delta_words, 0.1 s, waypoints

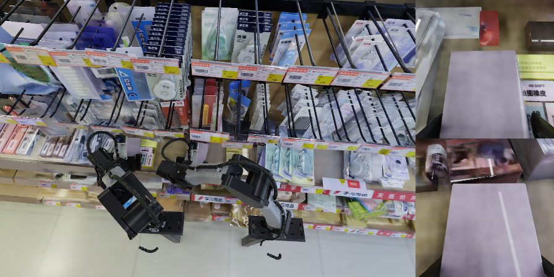R -42 902 382, 18 68 71, 98 -4 -21, 85. L -319 882 396, 3 69 73, 100 0 -4, 92. Camera 924, 1 88 48, 100 -1 0

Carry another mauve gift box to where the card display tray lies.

R left 1 up 23 near 9 tipleft 2 close 6 L right 4 up 11 near 9 tipaway 0 open 1
